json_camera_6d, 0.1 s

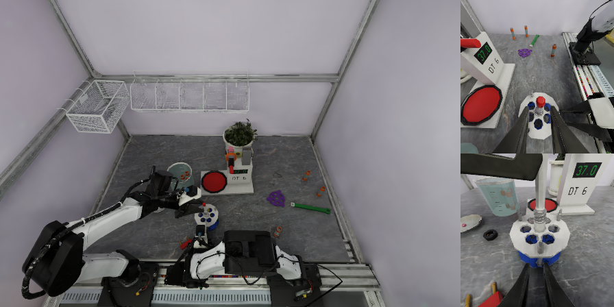R -108 323 819, -1 -49 87, 100 2 2, 23. L -118 209 787, 87 28 41, 6 77 -64, 29. Camera 886, 0 -64 -77
{"right": {"position": [-0.108, 0.323, 0.819], "rotation": [0.025, -0.873, -0.487, 1.000, 0.019, 0.018], "gripper": 0.023}, "left": {"position": [-0.118, 0.209, 0.787], "rotation": [0.494, -0.580, -0.648, 0.061, 0.766, -0.640], "gripper": 0.029}}

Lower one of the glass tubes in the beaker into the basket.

{"right": {"position": [-0.104, 0.330, 0.811], "rotation": [0.026, -0.873, -0.488, 1.000, 0.024, 0.009], "gripper": 0.023}, "left": {"position": [-0.129, 0.202, 0.779], "rotation": [0.501, -0.573, -0.649, 0.050, 0.767, -0.639], "gripper": 0.030}}
